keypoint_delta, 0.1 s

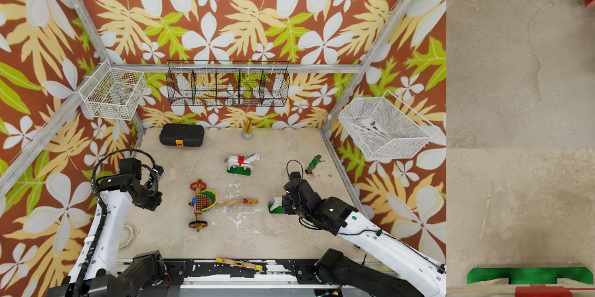R 262 672 282, -2 82 57, 100 0 3, 15. L -260 659 270, 9 97 24, 94 0 -35, 32. Camera 799, 0 78 63, 100 0 0

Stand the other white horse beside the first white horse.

R499471506498514477488510487 L500500500496500502504500499
